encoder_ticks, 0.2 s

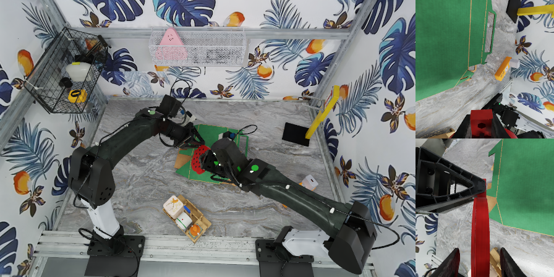R joints 50 73 58 -25 4 60, 256 -19 216, 54 54 -65, 0 -77 -63, 45. L joints -26 106 90 -47 43 -38, 339 7 194, -1 -76 -66, 2 -66 75, 22. Camera -116 -43 903, 56 3 -83, 3 -100 -1
2616,2881,2707,1765,2096,2727,45,1748,3258,3076,1511,2537,1618,22

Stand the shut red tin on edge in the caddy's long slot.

2616,2881,2707,1765,2096,2727,3,1748,3258,3076,1511,2537,1618,11
